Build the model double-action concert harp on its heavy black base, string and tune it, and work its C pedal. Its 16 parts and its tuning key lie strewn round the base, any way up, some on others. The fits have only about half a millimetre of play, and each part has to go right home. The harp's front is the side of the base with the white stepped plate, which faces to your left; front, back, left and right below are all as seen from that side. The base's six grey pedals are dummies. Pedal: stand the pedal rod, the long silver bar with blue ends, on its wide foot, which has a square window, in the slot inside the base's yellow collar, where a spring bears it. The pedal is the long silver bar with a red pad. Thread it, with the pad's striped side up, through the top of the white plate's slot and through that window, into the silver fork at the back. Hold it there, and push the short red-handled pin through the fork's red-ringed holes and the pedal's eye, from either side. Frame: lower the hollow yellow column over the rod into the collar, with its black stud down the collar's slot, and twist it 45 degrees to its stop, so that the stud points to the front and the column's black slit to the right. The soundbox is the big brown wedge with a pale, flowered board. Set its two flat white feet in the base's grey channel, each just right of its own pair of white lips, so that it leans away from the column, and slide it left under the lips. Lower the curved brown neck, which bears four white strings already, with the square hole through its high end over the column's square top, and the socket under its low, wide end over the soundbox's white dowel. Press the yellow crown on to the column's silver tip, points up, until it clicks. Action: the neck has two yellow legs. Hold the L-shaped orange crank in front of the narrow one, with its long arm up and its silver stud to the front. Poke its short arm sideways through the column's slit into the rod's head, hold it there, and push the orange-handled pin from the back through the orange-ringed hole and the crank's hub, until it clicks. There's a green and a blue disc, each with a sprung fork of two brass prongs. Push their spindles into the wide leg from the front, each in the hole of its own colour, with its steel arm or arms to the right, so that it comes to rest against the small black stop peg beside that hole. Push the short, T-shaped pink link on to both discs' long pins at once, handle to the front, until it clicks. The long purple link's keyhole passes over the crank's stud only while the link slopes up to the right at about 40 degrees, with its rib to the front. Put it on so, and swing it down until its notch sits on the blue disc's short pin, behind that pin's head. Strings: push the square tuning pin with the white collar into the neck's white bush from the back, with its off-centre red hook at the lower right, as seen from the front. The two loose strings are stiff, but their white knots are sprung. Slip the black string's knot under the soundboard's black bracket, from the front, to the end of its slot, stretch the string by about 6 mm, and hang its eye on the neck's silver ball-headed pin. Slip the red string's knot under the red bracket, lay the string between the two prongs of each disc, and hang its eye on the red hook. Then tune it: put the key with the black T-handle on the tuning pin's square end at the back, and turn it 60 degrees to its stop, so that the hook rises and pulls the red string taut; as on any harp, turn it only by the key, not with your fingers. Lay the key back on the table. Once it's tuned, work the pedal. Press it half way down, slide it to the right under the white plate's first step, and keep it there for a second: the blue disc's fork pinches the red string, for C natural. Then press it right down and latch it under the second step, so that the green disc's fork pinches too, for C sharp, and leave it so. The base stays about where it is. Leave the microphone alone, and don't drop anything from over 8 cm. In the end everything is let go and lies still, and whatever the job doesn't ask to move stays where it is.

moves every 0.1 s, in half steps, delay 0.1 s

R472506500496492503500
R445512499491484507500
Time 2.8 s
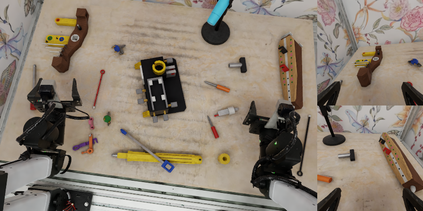C576 R591668292523531592597494478092 L424655309492508599598519506092

R421516496487476506500
R408516494485470506500
R412518493482472504500
R412520489480470503500
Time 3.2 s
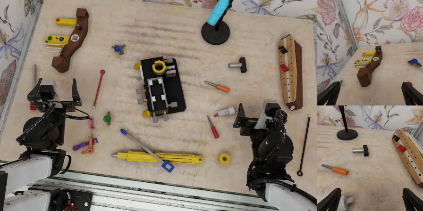C576 R578671291509538592600494493092 L424655309492508599598519506092

R410518490480468503500
R414510493482470502500
R414506491482468502460
R411506486482468502460
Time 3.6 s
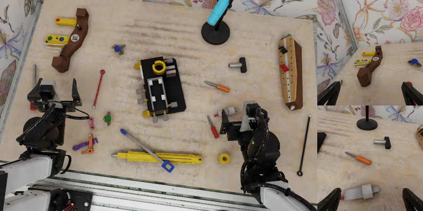C576 R566674289496547588600495507083 L424655309492508599598519506092

R417506483482470502460
R413504479482470502465
R412502477480470505475
R412500477481472507491
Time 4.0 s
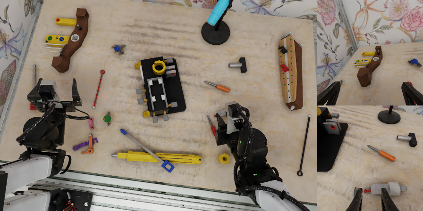C576 R553676286482555582597497524024 L424655309492508599598519506092

R414498475479474509500
R411498471475476507500
R409498468473476508500
R436496476481484507500
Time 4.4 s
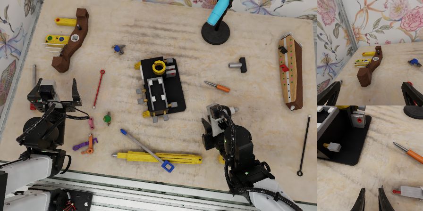C576 R539676282469562572592502538019 L424655309492508599598519506092

R440500472478484503500
R435504466476480501500
R421498464474476499500
R416498461471474498500
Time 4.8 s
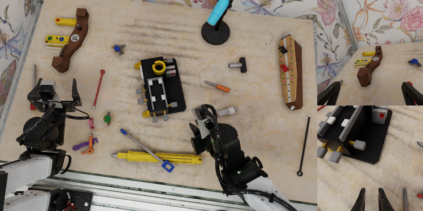C576 R529675278461568563588506547019 L424655309492508599598519506092

R419504452469474496500
R422506448469476496500
R424506444471476494500
R424504444473476492500
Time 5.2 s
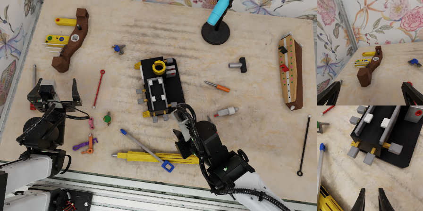C576 R515674273454575548580511559019 L424655309492508599598519506092

R422502446475474491500
R446502461481482492500
R453506466485484494500
R458506469487484494500
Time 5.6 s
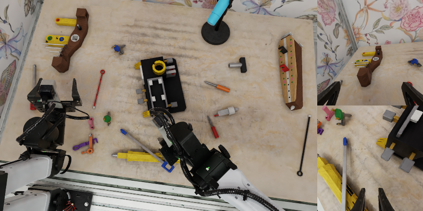C576 R504674266452580536573514567019 L424655309492508599598519506092

R450504472489484493500
R452500476491484495500
R465498480494488497500
R472500484496490499500
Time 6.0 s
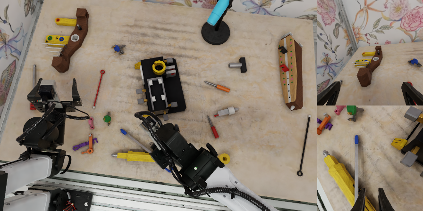C576 R497675263451583529568515572019 L424655309492508599598519506092

R474502487496492499500
R472500488498492500500
R472498490498492500500
R472496490498492502500
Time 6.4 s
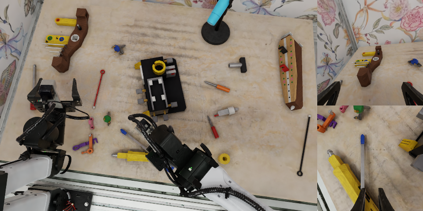C576 R495675261451583527566515574019 L424655309492508599598519506092

R471496494498492502500
R473496494498492502500
R477496495500494502500
R481494496
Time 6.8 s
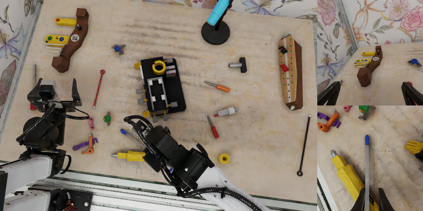C576 R493676260451583525564515575019 L424655309492508599598519506092

R486494498
R486494500
R486494500
R486494500
R488494502
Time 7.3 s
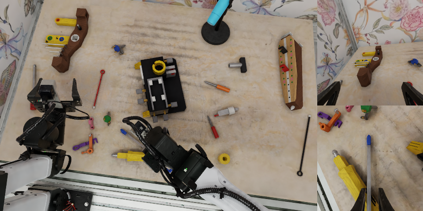C576 R492676260450583525563515576019 L424655309492508599598519506092

R492496501
R496498501
hold
hold
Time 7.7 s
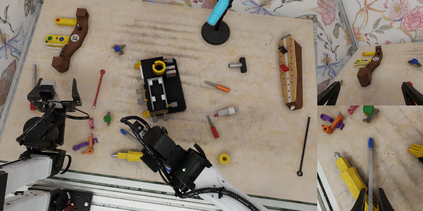C576 R491675260450583525563516576019 L424655309492508599598519506092

R490508503
R481518509
R477526509
R481526509
R483520510
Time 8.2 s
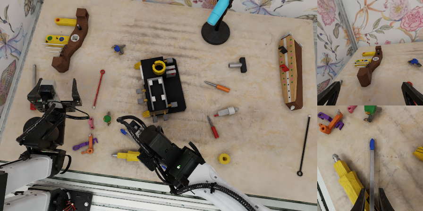C576 R488679261450583523562516577019 L424655309492508599598519506092

R485516512
R489510511
R491508509
R491508507
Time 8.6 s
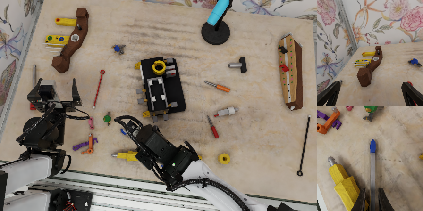C576 R486682262450583523562516577019 L424655309492508599598519506092

R491510507
R493514507
R493514509
R493510509
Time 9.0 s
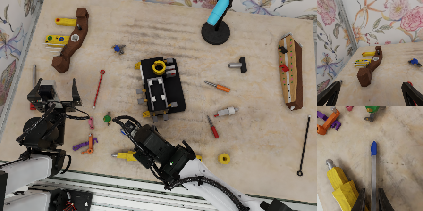C576 R485684262449583523561516578019 L424655309492508599598519506092

R497506506
R499502506
R503502504
R503502504
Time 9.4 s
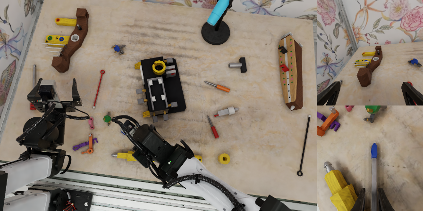C576 R484684263449583523561516578019 L424655309492508599598519506092

R504502503
R504502503
R504502503
R502502502
hold
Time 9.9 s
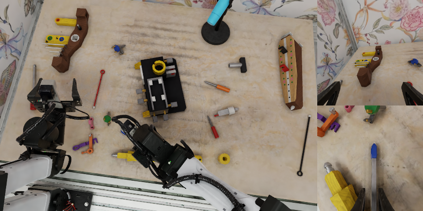C576 R484684263449583524561516577019 L424655309492508599598519506092

hold
hold
hold
R502502500500500500481
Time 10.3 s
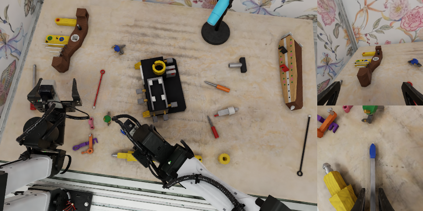C576 R484684263449583524562516577019 L424655309492508599598519506092

R502502500500498500481
R500502498498498500494
R502502498500498500494
R502502500500500500494
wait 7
R504482499
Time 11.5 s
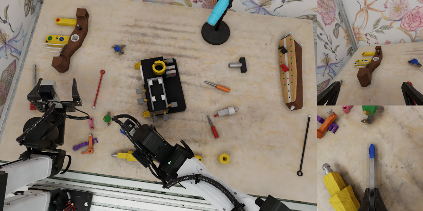C576 R484684263449582525562516577007 L424655309492508599598519506092

R504464501
R503438504500500502494
R499412506503500506494
R489386511507504519494
R484372516510506531494
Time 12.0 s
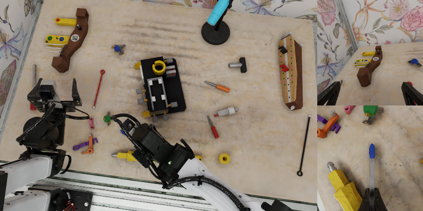C576 R484678263449582525562516577007 L424655309492508599598519506092

R488388514510506531494
R488390514509508539494 L516490500502508498500
R488390514510510545494 L532480500503516496500
R491410509507508537494 L530478500503516496500
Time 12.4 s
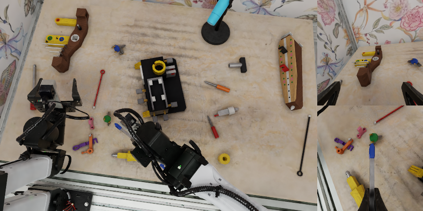C576 R482666265439574530562521575007 L424655309493509599598519505092

R489400511510508543494 L554462499507528493500
R489390511511506549494 L576452496507540489500
R495378511511506555494 L596436491508550487500
R496366513514506561494 L606426490510556487500
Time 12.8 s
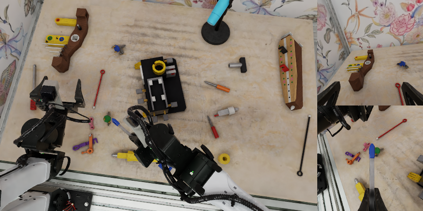C576 R482657266429561534561530573007 L431650308506506600598516493092

R497358510519504564494 L609428484506558487500
R499356506519502564494 L610436477502558488500
R504352503521500564494 L609436467501560490460
R510344503525498563494 L606436464499560490460
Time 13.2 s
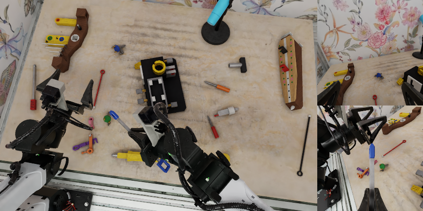C576 R483643268417539540555541573007 L445639305532498595594512468082

R518338498528498563494 L599438459495560493472
R523334493530498561494 L597440455493560493492
R527338488530496557494 L585448454489556495500
R533346488529496553494 L575456456485552496500
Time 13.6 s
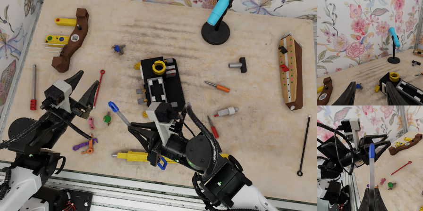C576 R485626268411513543544546577007 L459628300557496582582509444045

R532364486526496545494 L561464460486544498500
R536372483526496543494 L557466458486542498500
R540374479524496541494 L555464456484542498500
R544376478524498541494 L553460457486542498500
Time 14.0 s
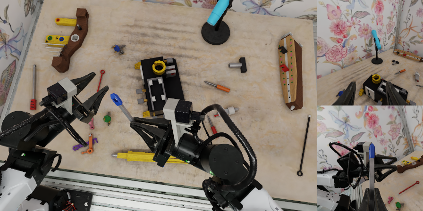C576 R489610268410490542534546582007 L467623295573500569569505428045

R547376474526498541494 L551456455484542498500
R551376471528498541494 L550456451484542498500
R551388471527498537494 L546460452482540498500
R554388469527498537494 L549456443479544497500
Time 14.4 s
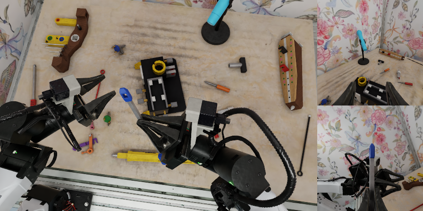C576 R494595267413471540526543587007 L473617290584503554554499416045

R558386466527498537494 L550454437475548497500
R556394466527498533494 L553450430471552498500
R552402465524498529494 L551452429470552500500
R536424469519498522494 L548456423466554500500
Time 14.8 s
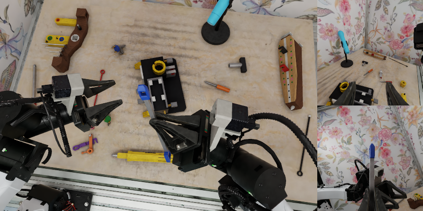C576 R500584265418455536520537591007 L480609283594506535535491407045

R525442475514498514494 L546458419464554503500
R517454480510498511494 L545456415466554502500
R516462484507498509494 L541454416468550502500
R514462486507500507494 L529466432474540501500
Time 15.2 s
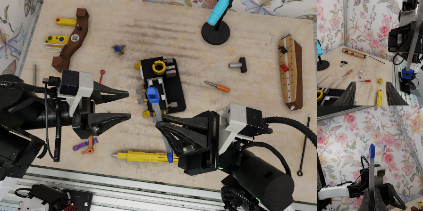C576 R502580263420450534518534592007 L488601273599509509511479403045

R515464488507500507494 L524470440478532501500
R513468488507500507494 L521474447482528500500
R509478493504500503494 L521470449486526500500
R504492497 L518468455490522499500
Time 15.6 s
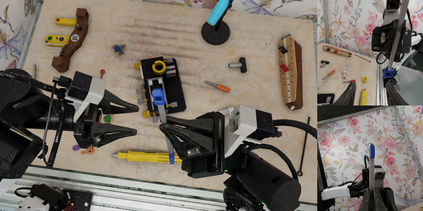C576 R504576262422447532517532593007 L492597265599510493496470405045

L512474468494516499500
R498504502 L510478472496514499500
R496504503 L509480477498512498500
R496504503 L511476476500510498500
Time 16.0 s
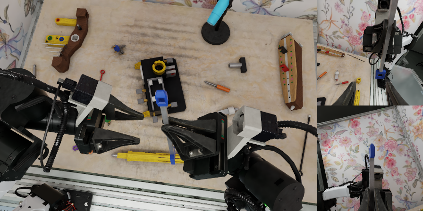C576 R504575261422446532516531594007 L494595261599509486490467406045

R498504502 L511474474502510498500
R498504502 L509474477502510498500
L509476479502508498500
L508480481500508498500
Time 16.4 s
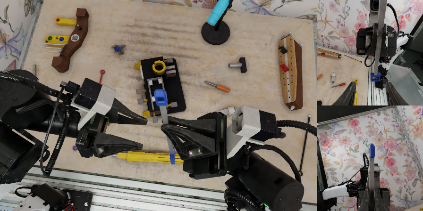C576 R504575262422446532516532593007 L495593259598508483486468406045

L506484485500506498500
L503484490
L503484492
L503484492
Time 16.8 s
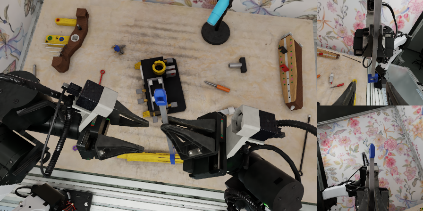C576 R504575262422447532517532593007 L496593258598508481485467407045

L501484492
L501486494
L501490496
L501496496
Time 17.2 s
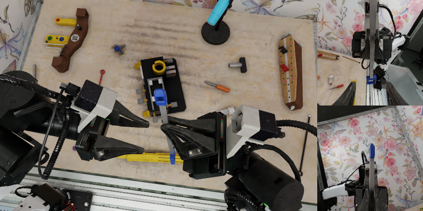C576 R504575262422447532517532593007 L496591257598508481484468407045

hold
hold
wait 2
L512500498500496502500
L526500495500492502500
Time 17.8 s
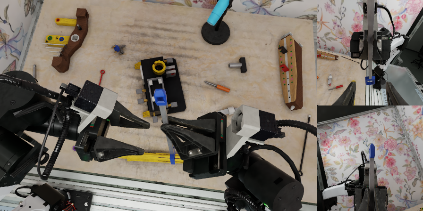C576 R504575262422447532516532593007 L497591256598508480483468407045

L530500496498488502500
L529500504498484502500
L526500513500484502500
L524500513502486502500
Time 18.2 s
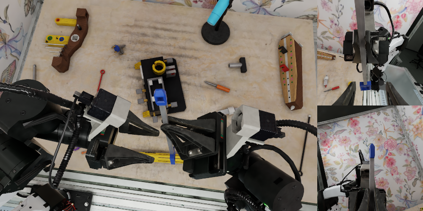C576 R504575262422447532516532593007 L501591253597509479483467407045

L518500516502488500500
L516498516504490499500
L516496512504492497500
L515496510504492497500
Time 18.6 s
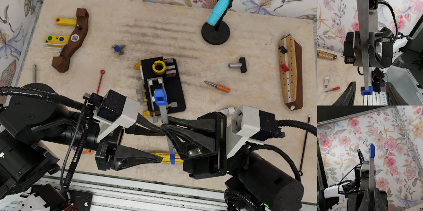C576 R504575262422447532516532593007 L504591253598510482486466407045

L517496510504492497500
L517496510504492497500
L515498510502492500500
L510496511502492500500
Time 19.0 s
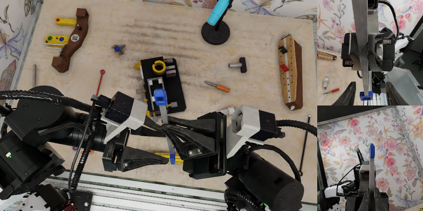C576 R504575262422447532516532593007 L507592253598510482486466407045

L504494512504494497500
L502494512504494497500
L501496510504494497500
L501498510502494498500
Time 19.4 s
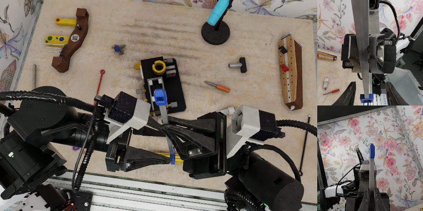C576 R504575262422447532516532593007 L507591253598509482486467407045

L501498510
L501500506
L501502504
L500504502
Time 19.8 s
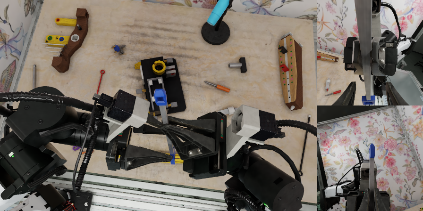C576 R504575262422447532516532593007 L508591254598508484488468406045

L500504502
L500504500
L498506500
L498506500
L500506500
L500504500
hold
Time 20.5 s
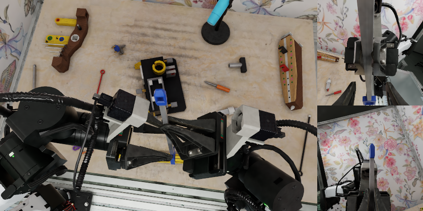C576 R504575262422447532516532593007 L508591254598508485488468406045

hold
hold
L498502500500500502460
L498502500500500502460
L500502500500500502477
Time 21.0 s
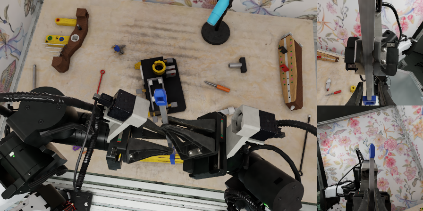C576 R504575262422447532516532593007 L508591255599509485489468406015

L499500496500502500494
L499500496500502500494
L500500498500500500494
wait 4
R500500502500500500514
R500500500500500500512
R500500500500500500509
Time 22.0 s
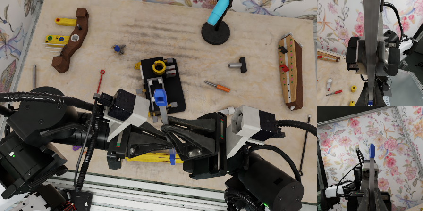C576 R504575262422447532516532593013 L508591255599509486489468406007

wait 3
R510506497
R519514493
R527522488
R530520482
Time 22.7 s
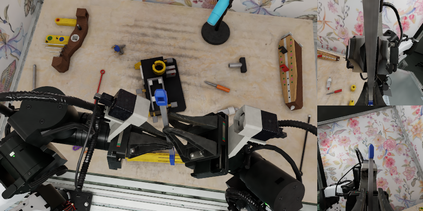C576 R506577262422447533518532593018 L508592255599509486489467406007

R526514480
R522510481
R516510484
R514510486
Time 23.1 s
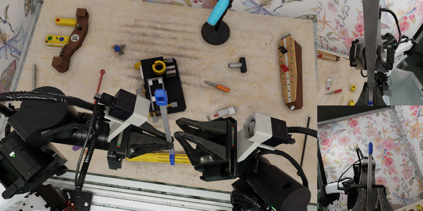C576 R510579261422447533518531593018 L508592255599509486489467406007

R516510486
R516510486
R514510486
R509508489
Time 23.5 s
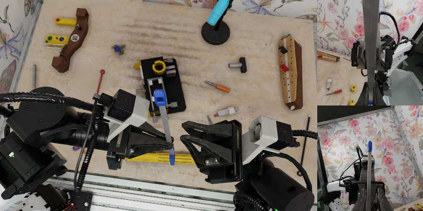C576 R512581260422446533518531593018 L508591255599509486489468406007

R505506491
R501504494
R501504496
R501504496
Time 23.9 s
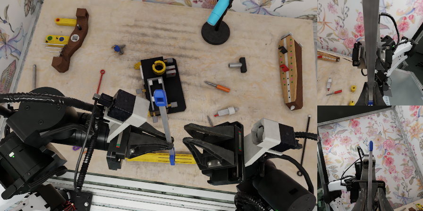C576 R513581259422446532517531594018 L508591255599509486489468406007

R501504496
R501504496
R501502496
hold
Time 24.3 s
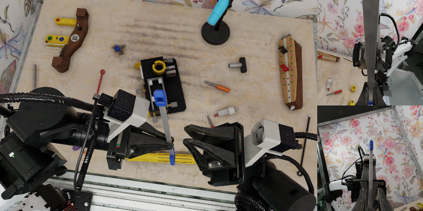C576 R513581258422446532516531594018 L508591255599509486489468406006

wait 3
L495512523501496504494
L490524548501490506494
R496514513497502494500 L489538572501486508494
R493526521494504489500 L491552588501484510494
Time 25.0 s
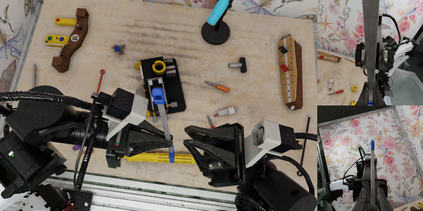C576 R513581258422446532516532594018 L507592257599509488491469405007

R488536532492504485500 L496560589502486512494
R483554543489506477500 L499558585503488510494
R479566553488506471500 L499556583507490509494
R477574557486506470500 L499552585509492509494
